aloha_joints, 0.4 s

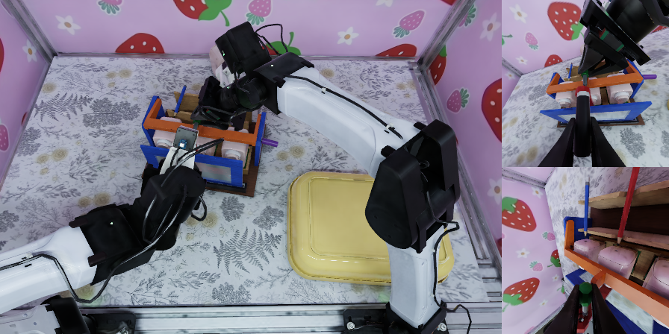R joints 37 123 109 -39 -26 56, 399 84 170, 18 69 -71, -11 -70 -71, 15. L joints -54 72 39 -4 -44 -11, 290 108 175, 90 -5 -44, -18 -95 -25, 18. Camera 0 -3 696, 47 -3 -88, -2 -100 3
[-0.943, 1.254, 0.676, -0.066, -0.771, -0.191, 0.20, 0.638, 2.144, 1.903, -0.677, -0.458, 0.977, 0.16]

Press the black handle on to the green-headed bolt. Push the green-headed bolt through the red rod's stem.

[-0.926, 1.291, 0.646, 0.029, -0.778, -0.156, 0.00, 0.650, 2.113, 1.867, -0.650, -0.449, 0.983, 0.00]
